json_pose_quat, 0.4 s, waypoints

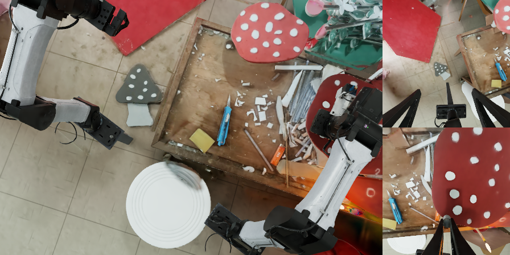R 405 -293 197, 24 3 -97, 23 -97 2, 13. L 275 349 309, 44 -2 -90, -1 -100 2, 94. Camera 72 -66 1010, 12 9 -99, 60 -80 0
{"right": {"position": [0.405, -0.293, 0.197], "rotation": [0.003, -0.985, -0.118, -0.124], "gripper": 0.013}, "left": {"position": [0.275, 0.349, 0.309], "rotation": [0.012, 0.974, -0.004, 0.226], "gripper": 0.094}}

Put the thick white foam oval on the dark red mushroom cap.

{"right": {"position": [0.449, -0.319, 0.183], "rotation": [0.048, -0.983, -0.135, -0.116], "gripper": 0.007}, "left": {"gripper": 0.095}}
